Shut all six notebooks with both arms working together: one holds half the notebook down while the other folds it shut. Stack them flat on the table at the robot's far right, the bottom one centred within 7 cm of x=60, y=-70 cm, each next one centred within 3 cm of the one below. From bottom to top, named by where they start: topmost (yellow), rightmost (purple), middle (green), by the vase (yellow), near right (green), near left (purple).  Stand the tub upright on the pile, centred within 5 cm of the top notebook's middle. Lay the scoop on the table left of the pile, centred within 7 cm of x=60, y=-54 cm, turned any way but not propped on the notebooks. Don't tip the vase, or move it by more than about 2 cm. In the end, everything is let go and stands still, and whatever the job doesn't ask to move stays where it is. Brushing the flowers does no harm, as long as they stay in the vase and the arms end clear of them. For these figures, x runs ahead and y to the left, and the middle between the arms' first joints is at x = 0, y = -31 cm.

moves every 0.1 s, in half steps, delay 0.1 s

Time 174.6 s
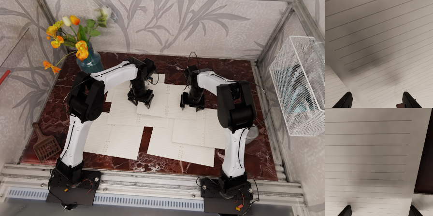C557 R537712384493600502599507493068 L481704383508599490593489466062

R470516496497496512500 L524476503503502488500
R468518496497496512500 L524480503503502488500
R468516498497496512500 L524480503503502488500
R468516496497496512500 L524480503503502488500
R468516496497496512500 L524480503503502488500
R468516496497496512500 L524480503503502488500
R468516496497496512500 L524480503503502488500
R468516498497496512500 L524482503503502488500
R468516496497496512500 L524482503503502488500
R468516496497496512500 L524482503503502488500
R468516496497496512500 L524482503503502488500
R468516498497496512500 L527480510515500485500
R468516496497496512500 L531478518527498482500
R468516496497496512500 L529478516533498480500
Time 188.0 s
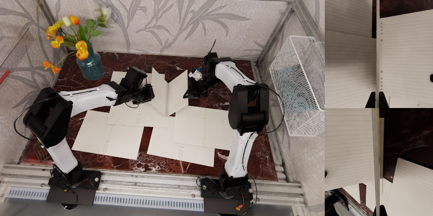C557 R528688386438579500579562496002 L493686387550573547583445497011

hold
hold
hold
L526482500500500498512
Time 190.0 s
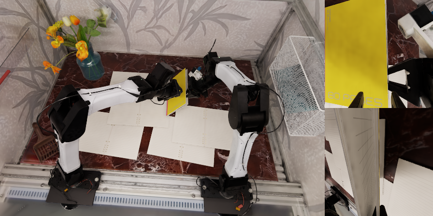C557 R528687387438579501579562497002 L521675385558568545578438494034

L516520505498494504500
L518522503498494504500
L518524503496494504500
L512522505496494504500
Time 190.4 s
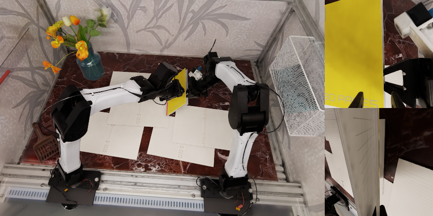C557 R528687387438579501579562497002 L524675384558568546578437494034

L504522508496494504500
L500522506496494506500
L500522506498494506500
L500522506498494504500
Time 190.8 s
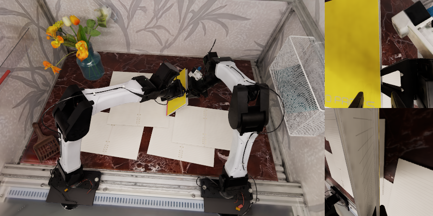C557 R528688387438579501579562497002 L525675385558568545578437494034

L500522506498494504500
L500520504498496504500
L502512502
hold
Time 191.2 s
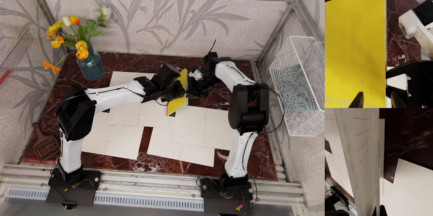C557 R528688387438579501579562497002 L525678385556569546579439496034

L500496502
hold
hold
hold
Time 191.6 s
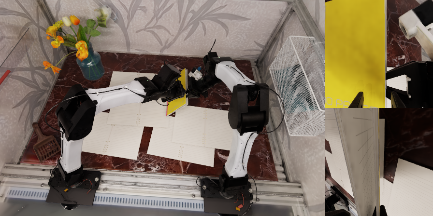C557 R528688387438579501579562497002 L525678385555569546579439497034

hold
R500500498500500500507 L472488502
L444474503
L424462498
L430460498
R500498498 L433464480496512506506
R500496498 L437482456489522515506
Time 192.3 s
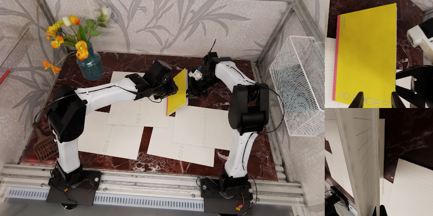C557 R528688387438579501579562497002 L516674387553570548580440499036

R504466500500502500500 L456514436483530523507
R508436504502506500500 L478532429480532527500
R508416508502506500500 L498540430479532525500
R523420523506522502500 L512544427480534527500
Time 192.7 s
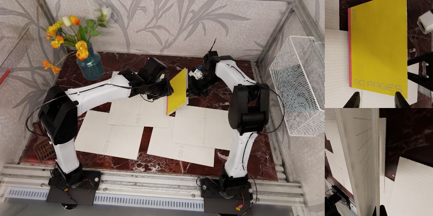C557 R528685387438579500579562496002 L510674382550577539585447495043

R542434530506536504500 L525554420478536531500
R539456520504532504500 L516550435479530525500
R544466525508536504500 L514554431478530527508
R542474534510540505500 L510554427476532529508
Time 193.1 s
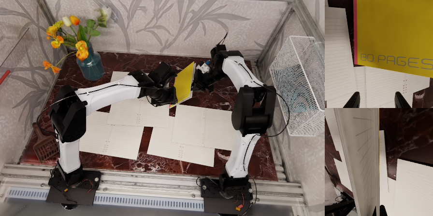C557 R533679391438578509577563485002 L515680373544586525590458487045

R532478528510532503500 L509540443481526523500
R538474540514536503500 L512548433480528527500
R545474549518542503500 L510554423476530531500
R536474540516534501500 L508542439479524525500
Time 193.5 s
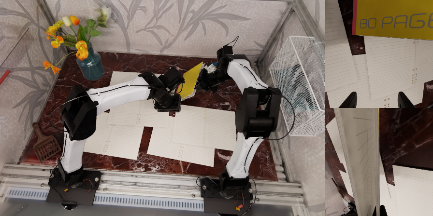C557 R538680394439577519572564473002 L518686366536592514592467479051

R545472547518538501500 L506550432478528527508
R549472555520544501500 L502552426474530532508
R541474544518536499500 L500540440479524525500
R547472547518538499500 L500554438479524525500
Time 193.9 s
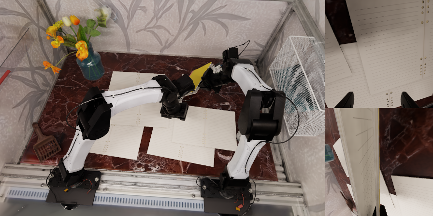C557 R544681398441575531564566461002 L523692359526597503593476470058

R549468553520540499500 L492566434478524527500
R545470547520536499500 L497560446479520523500
R555468551520542499500 L492544458483516517500
R562468558520548499500 L484522469487510511500
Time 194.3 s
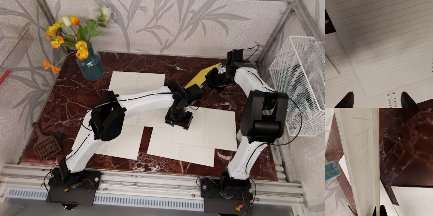C557 R549682403446574541556568452002 L525701352516599495591484463058

R570466564522554499500 L485502481490506505500
R574466568524558497500 L489500483492504502500
R576464570524560497500 L489500485492504502500
R576460572526562496500 L489500485492504502500
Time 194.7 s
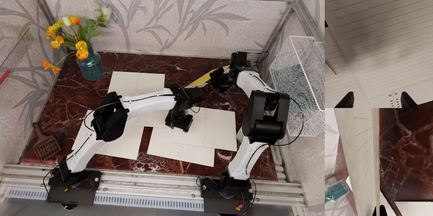C557 R557684408456573553543569441002 L525702351513599493591485461058

R580456573526562498500 L489500487492504502500
R582458571526562498500 L491500488494502502500
R584462571524564499500 L494500492
R584472569522564499500 L496500496
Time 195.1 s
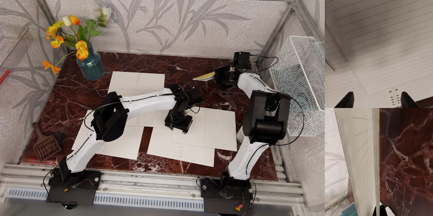C557 R566683416471570566526572436002 L524702349513599490590484460058

R584484567520564499500
R584490565516560499500
R573486556516550497500
R561482553514540495500
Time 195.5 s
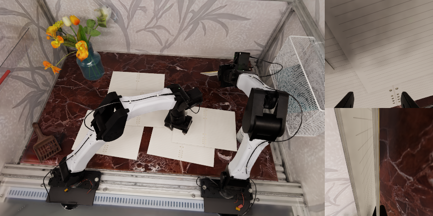C557 R574686422487568572508573432002 L524702349512599489590485460058

R549476549514532493500
R543476550514526491500
R539480542512522491500
R534482538510520491500
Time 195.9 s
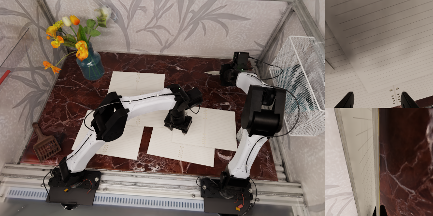C557 R579689425494570572500572430002 L524703349512599489590485460058

R532480534510518491500
R532480534510516491500
R532484530508516492500
R530484528508516492500
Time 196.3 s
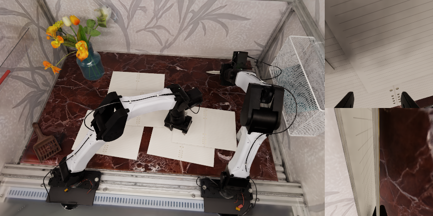C557 R580691427497570571497571430002 L524703349512599489590485460058

R525482523508514492500
R525482519508512492500
R525482517508512492500
R523482517508512492500
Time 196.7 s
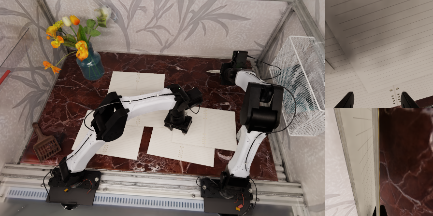C557 R581691428498570571497571430002 L524703349512599489590485460058

R523482517508512492500
R521482517508510492500
R517482515508506494500
R509482512506504496500
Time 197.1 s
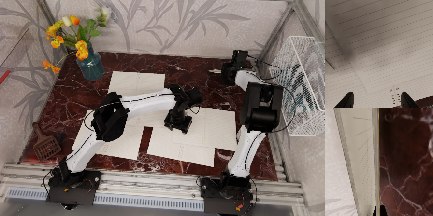C557 R583691429503570571496572430002 L524703349512599489590485460058

R503488510
R500492506
hold
hold
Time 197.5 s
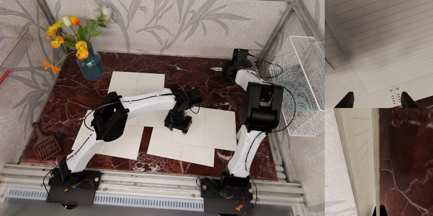C557 R584688430505568573496573432002 L524703349512599489590485460058

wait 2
R498510500
R498518500
R498524498
R498528496
R497532486
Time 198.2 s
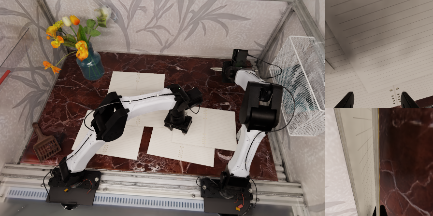C557 R584689431505567574496574433002 L524703349512599489590485460058

R497538476
R496554462
R493560454
R493572448
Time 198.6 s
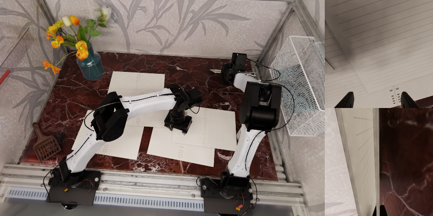C557 R584693431506565575495576435002 L524703349512599489590485460058

R490586440490496501500
R492596440484496501500
R490606438480496501500
R491602442474496502500
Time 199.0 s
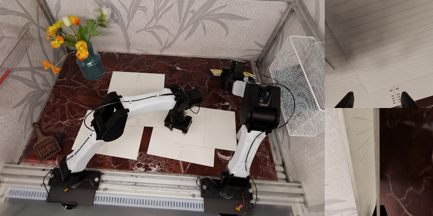C557 R584695429506558581496582442002 L524703349512599489590485460058

R490606440470496502500
R490598440464496502526
R490592436462496502527
R490576430460496502516
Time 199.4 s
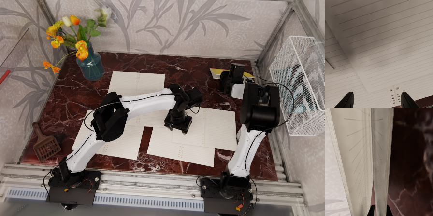C557 R584700427506560580496580441020 L524703349512599489590485460058

R492546434466498502500
R492522436462498502500
R492500440460498502500
R495474454466498502500
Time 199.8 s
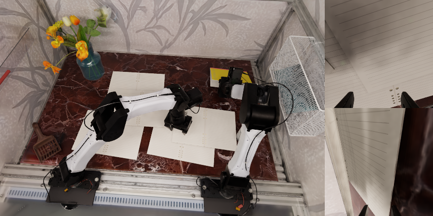C557 R583708421505572570495570429028 L524703349512599489590485460058

R496456466474498500500
R496460466478498499500
R496474464478498499500
R498482462478498499500
